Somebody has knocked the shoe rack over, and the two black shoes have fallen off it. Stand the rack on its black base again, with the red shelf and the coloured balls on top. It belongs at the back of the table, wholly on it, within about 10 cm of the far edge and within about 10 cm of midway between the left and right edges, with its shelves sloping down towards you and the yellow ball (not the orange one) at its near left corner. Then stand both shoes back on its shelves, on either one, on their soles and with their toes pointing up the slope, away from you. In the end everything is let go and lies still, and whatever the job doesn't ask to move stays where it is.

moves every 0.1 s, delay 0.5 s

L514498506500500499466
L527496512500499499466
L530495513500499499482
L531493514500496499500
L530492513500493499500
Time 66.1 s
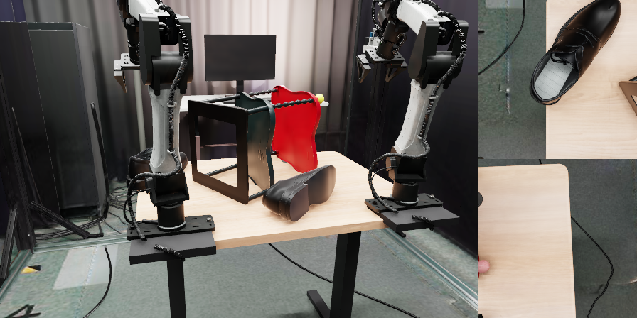C518 R609528540491586550598499519094 L433531500488589544597501524094

L533492513500493499500
L535494511500492498500
L534494510500491498500
L532494509500491499500
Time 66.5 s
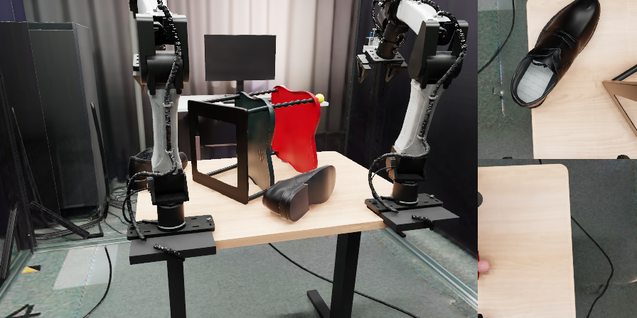C518 R609528540491586550598499519094 L445531506491589544598500520061

L533495509500491499500
L533497509500491500500
L532497509500492500500
L532498509501491500500
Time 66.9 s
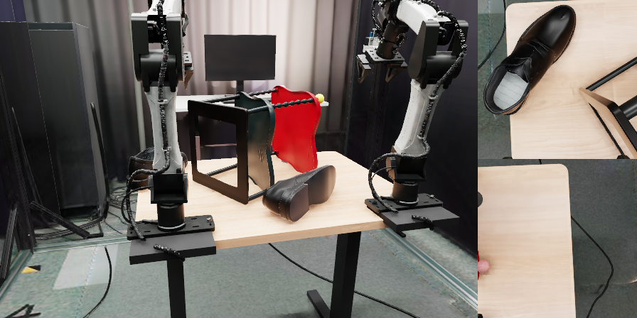C518 R609528540491586550598499519094 L459530511492589545598498520061

L532498509501491501500
L531499508501492501500
L532500508502492501500
L532502508502491501500
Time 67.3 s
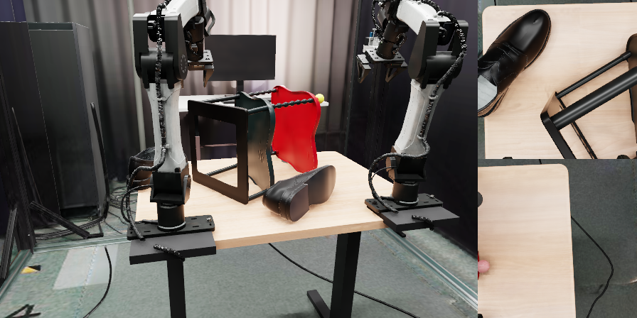C518 R609528540491586550598499519094 L471529515492589545598497522061

L531502508502492501500
L532504509502492501500
L529505508502492502500
L526505506502493502500
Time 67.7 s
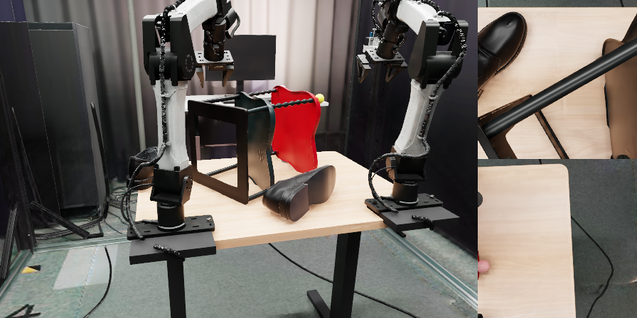C518 R609528540491586550598499519094 L486530520491588546597496525061

L518504504502493502500
L512502503502493502500
L509501502502494502500
L508501502502495502500
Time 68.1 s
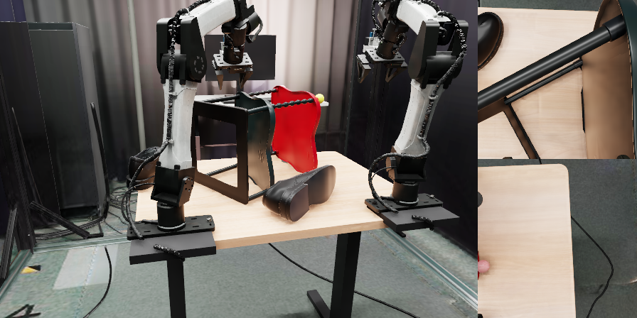C518 R609528540491586550598499519094 L499532524491587548596495527061

L506502501501496503500
L505502501501496503500
L504501501501497503500
L503501500501497503500
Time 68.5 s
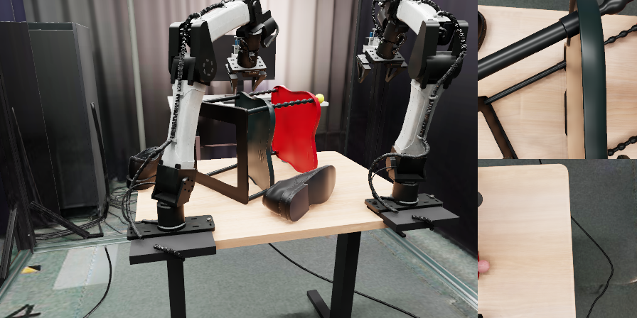C518 R609528540491586550598499519094 L505534525490586549595494530061

L503501501501497503500
L503501501501497503500
L501501500500497503500
L498500499500498503500
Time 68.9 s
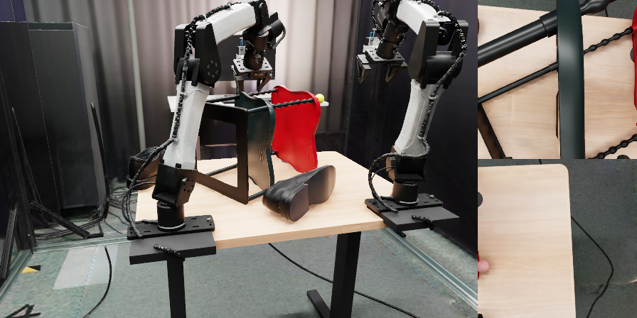C518 R609528540491586550598499519094 L509535526489586550595494532061

L496499498500498503500
L495499498500498503500
L495499498500498503500
L495499498500498503500
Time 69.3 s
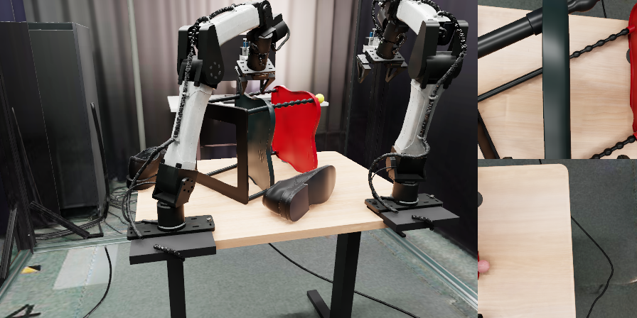C518 R609528540491586550598499519094 L511535527489586551594493532061

L496499498500499503500
L497500498
L498501499
hold
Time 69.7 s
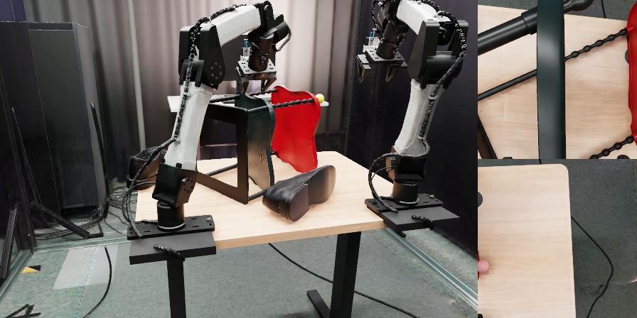C518 R609528540491586550598499519094 L511535527488585551594493533061

hold
hold
hold
hold
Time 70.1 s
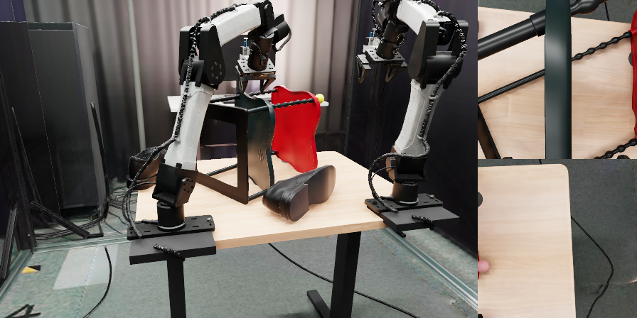C518 R609528540491586550598499519094 L510535527486585551594495534061

L498508510499498502500
L496516520498496504500
L494526525498497503500
L490532525498497502500
L487528522
L492522522503500499500
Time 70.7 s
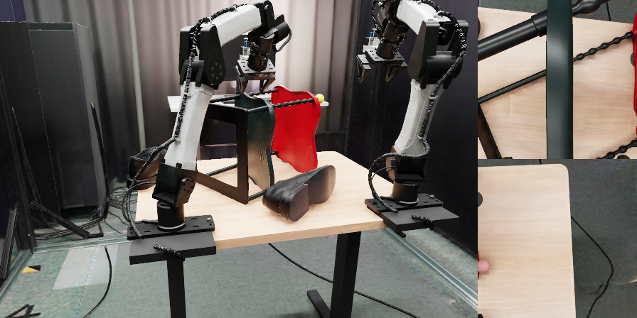C518 R609528540491586550598499519094 L510535527485585551594496534061

L498510517504501497500
L500499513505502497500
L500492509505502496460
L498493507504502497460
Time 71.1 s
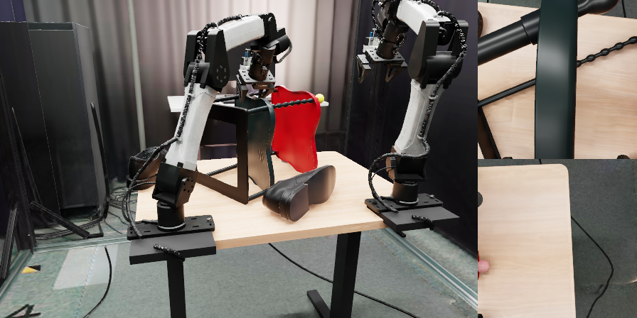C518 R609528540491586550598499519094 L508547532478587544592504538061

L497494505503501497460
L499494504503501497478
L500494503503500496485
L500494503503500497485
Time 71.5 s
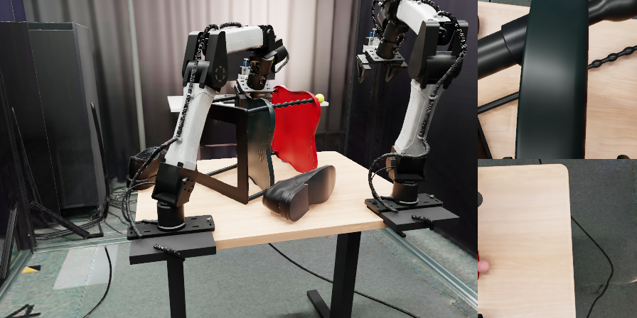C518 R609528540491586550598499519094 L508550535478586546593503538032

L500495503503500497485
L500494503503500497490
L500495503502499497490
L500495503502499497490
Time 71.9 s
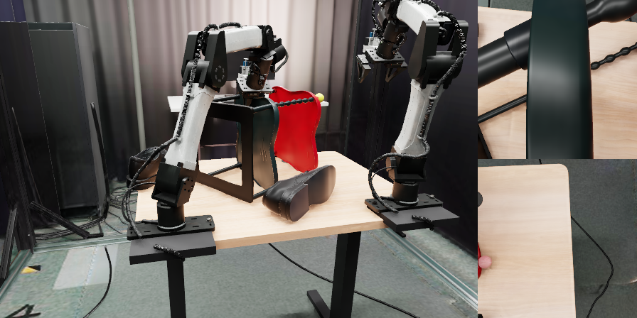C518 R609528540491586550598499519094 L507550535479586546593504536015

L500495503502499497490
L501489503502499497490
L501483503502499498490
L503472497502499498490
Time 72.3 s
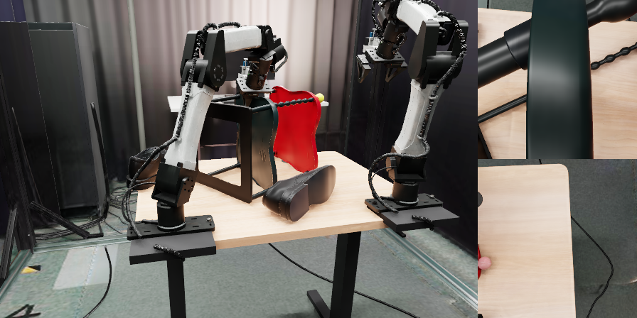C518 R609528540491586550598499519094 L507550535479586547594504535015

L505460491503499498490
L507463492505499498490
L508470495506499497490
L508480499507499497490
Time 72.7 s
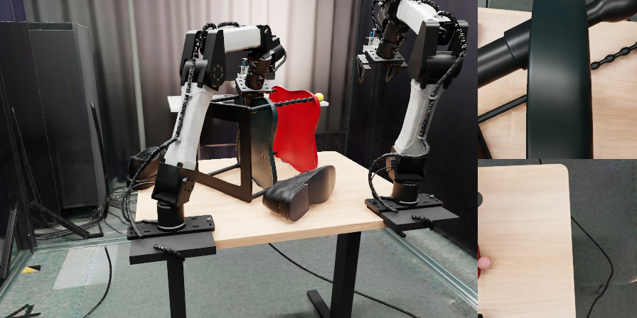C518 R609528540491586550598499519094 L506550535480587545593503536015

L509483501507499497490
L510483502507499497490
L511483503508499497490
L510483504508499497490
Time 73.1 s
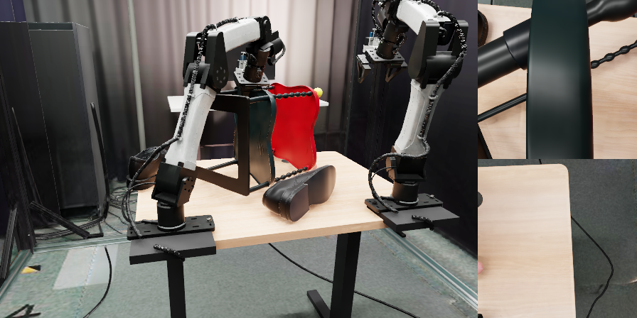C518 R609528540491586550598499519094 L505544533479588543593505536015

L507487505507499497490
L502491506505498499490
L499495506504498500490
L499496506503499500490
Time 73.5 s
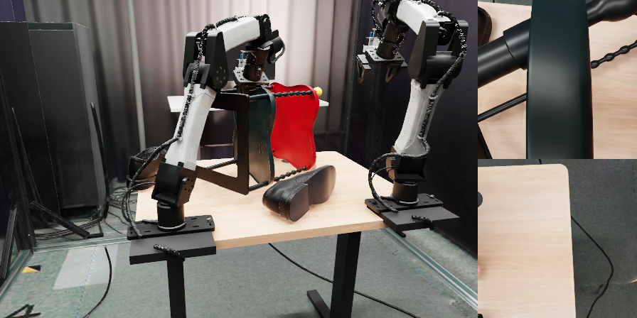C518 R609528540491586550598499519094 L506543532480588543593504535015

L499499504
L500500503
L502500502
L502500502
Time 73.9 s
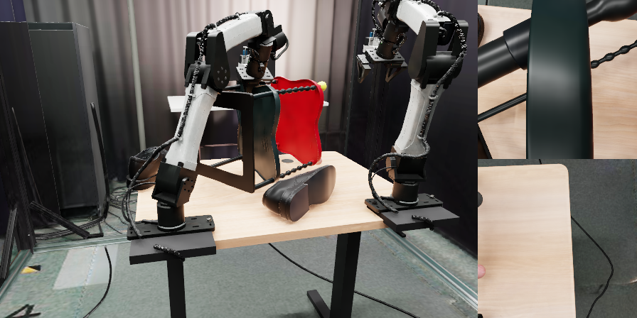C518 R609528540491586550598499519094 L508540532481587546593501536015

L499492508504503494490
L495483513508505489490
L492475517511508483490
L488464516514510479490
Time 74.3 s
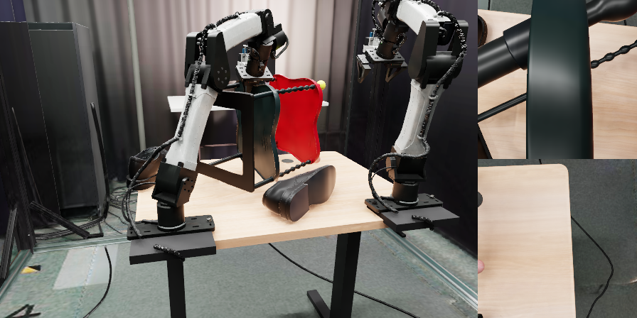C518 R609528540491586550598499519094 L508540533480586547593502537015

L488452512517512476490
L494445511521514473490
L502445512522515471490
L508448513523517470490
L512450515523518469490
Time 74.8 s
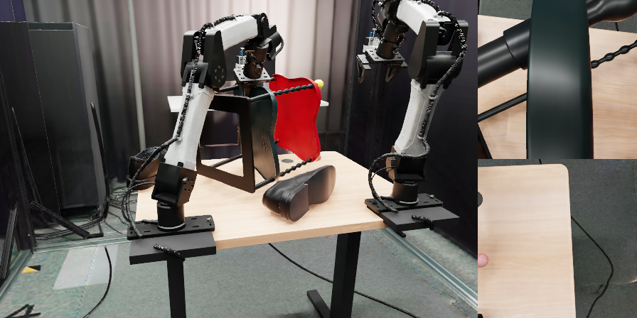C518 R609528540491586550598499519094 L504542538487586549594494535015

L514450515524519468490
L514447514526519467490
L515441513529520466490
L517435512531521466490
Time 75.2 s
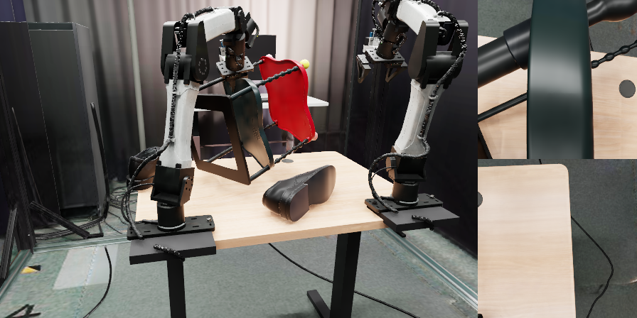C518 R609528540491586550598499519094 L495533541505580560592472528015

L519430511533523465490
L524431507531521471490
L524432504531523470490
L522434501531524469490
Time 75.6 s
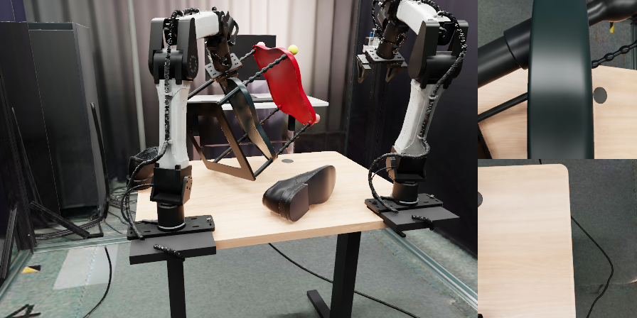C518 R609528540491586550598499519094 L491534544520574565587456523015

L519438499530525466490
L515440497530525466490
L514441494530525467490
L515442490530526469490
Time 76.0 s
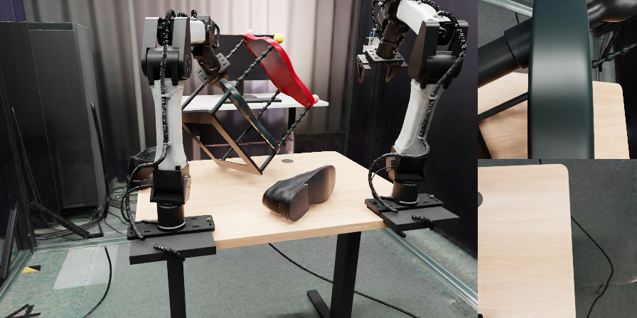C518 R609528540491586550598499519094 L488532549534561572579440514015

L517444486528527471490
L517448483527528474490
L517457482525528477490
L515469481522528479490
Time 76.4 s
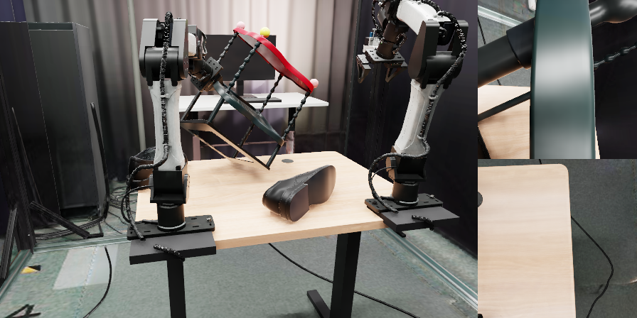C518 R609528540491586550598499519094 L484535554550542576561421503015

L513484481518526482490
L510497482514524484490
L507507482510522487490
L504513482508519488490
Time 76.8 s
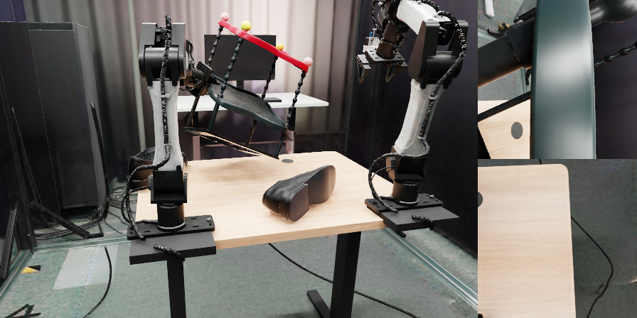C518 R609528540491586550598499519094 L482530556562519576543411486015

L503520482506516490490
L502527482505513491490
L503531483504511492490
L503533484503508492490
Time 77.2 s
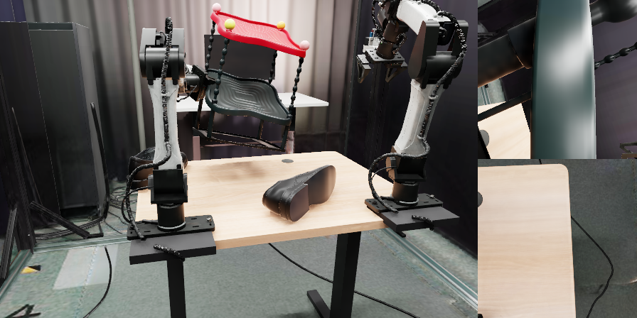C518 R609528540491586550598499519094 L482533556573502568527408473015

L502532485502506492490
L501530487502504492490
L500529489501503494490
L499527490500502496490
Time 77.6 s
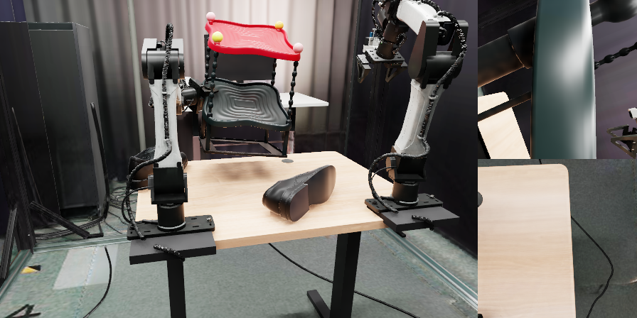C518 R609528540491586550598499519094 L482543554578493562517407468015

L499525490498502498490
L498523491497501498490
L498518491497500498490
L497518492497499499490
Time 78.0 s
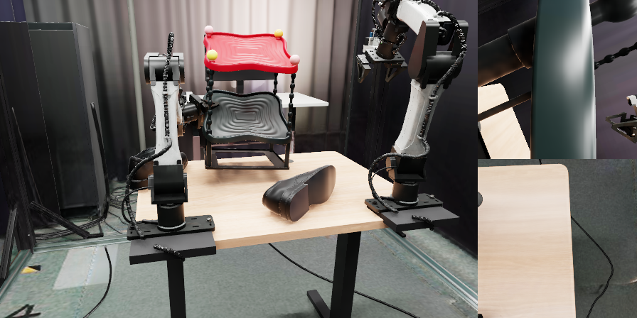C518 R609528540491586550598499519094 L483552553580487559512407464015

L497517492497499500490
L497518493
L497520493
L497523493497499501490
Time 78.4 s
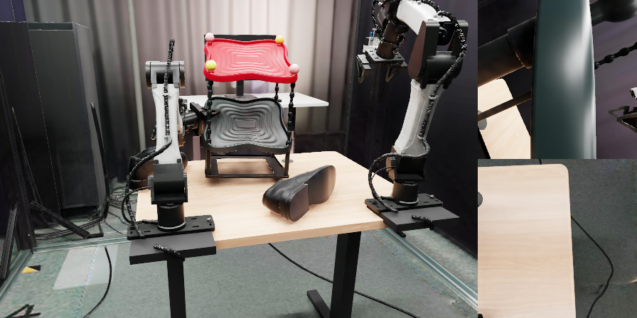C518 R609528540491586550598499519094 L484557553581487557511407464015

L497523493497499501490
L496522493496499501490
L496522493495499500490
L496522494494499500490
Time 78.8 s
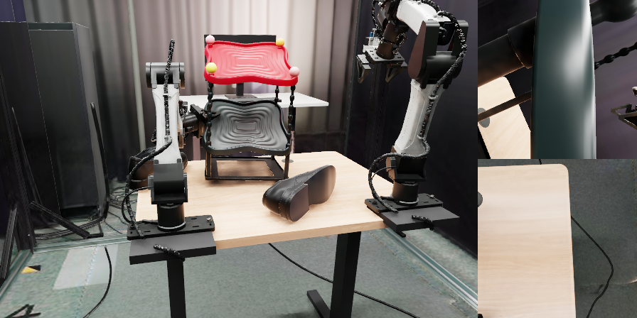C518 R609528540491586550598499519094 L484559553581488557512408463015

L496522494494498500490
L496522494494498499490
L496522494494498499490
L496521495494499500490
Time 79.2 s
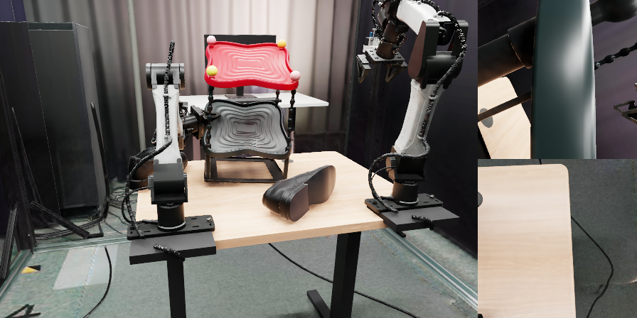C518 R609528540491586550598499519094 L484559552582487556513409461015

L497520497494500500490
L499518498494501500490
L500516499494501501490
L501515499494501501490
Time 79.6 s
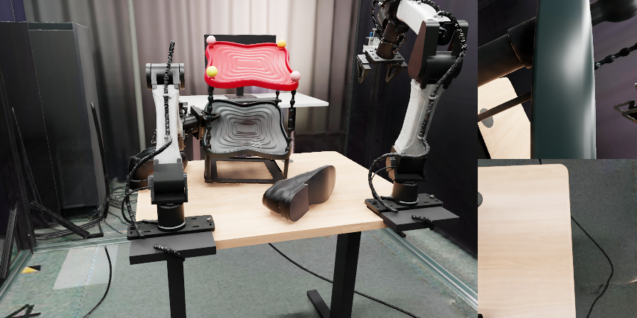C518 R609528540491586550598499519094 L483559551581487557513409461015

L502514499494501501490
L502512500494502501490
L503511500494502500490
L503510500494502500490
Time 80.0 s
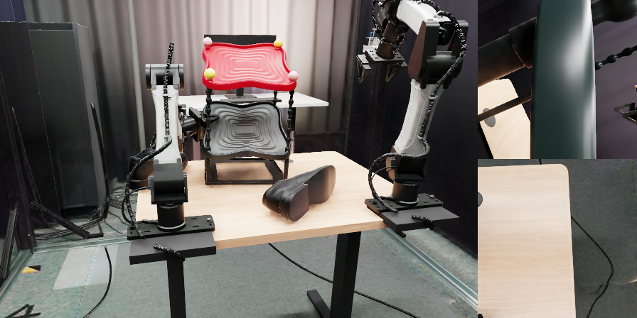C518 R609528540491586550598499519094 L482561551580486558513409461015

L503509500495502500490
L504508500495502500490
L504507499496502499490
L504505499496502499490
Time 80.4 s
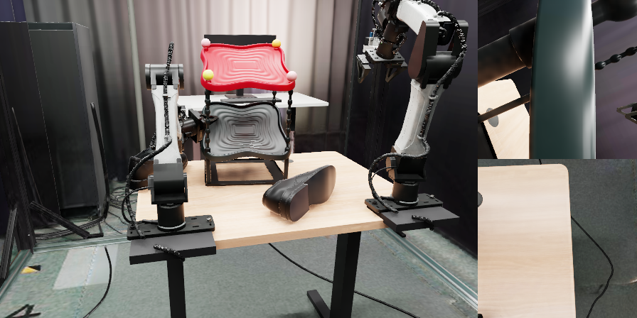C518 R609528540491586550598499519094 L482562551580487559514409462015

L503504499496502499490
L503504499496502499490
L503503499496502499490
L503503499497502499490
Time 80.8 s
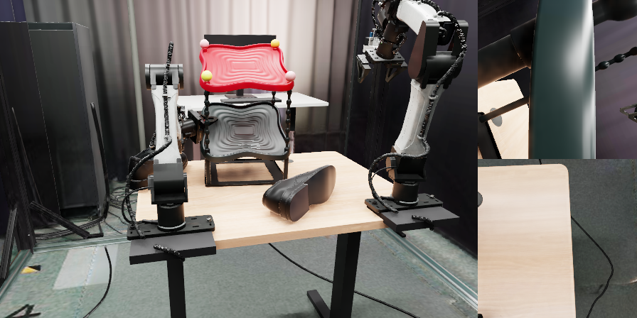C518 R609528540491586550598499519094 L481562551579488560515409462015

L502504499497502499490
L502503499497502499540
L502503499497502499540
L502501499499501499535
L499490501507498501507
L497485501511497502500
L497485501511497502500
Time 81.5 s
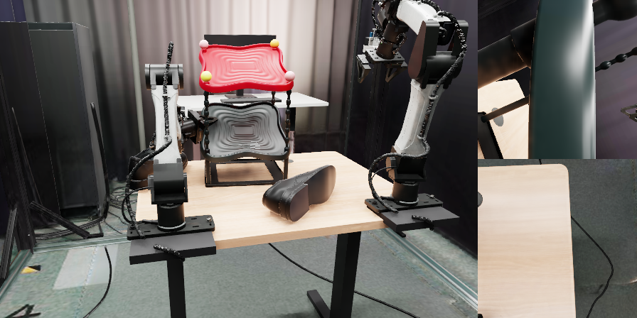C518 R609528540491586550598499519094 L482563551580489559514408464024

L497485501511497502500
L497486501510497502500
L498487501509497502500
L498489501508498501500
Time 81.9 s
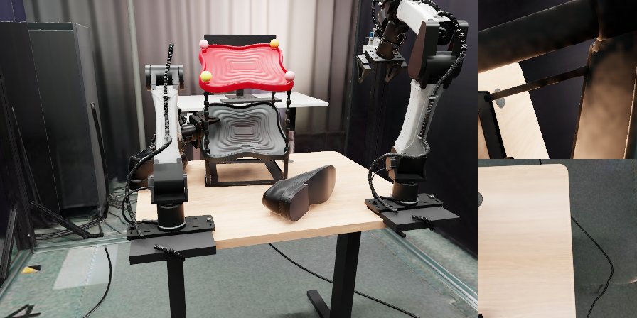C518 R609528540491586550598499519094 L483568551582494557511404474059

L491491500505498503500
L485493499502499504500
L481496498498500505500
L477496497496500506500
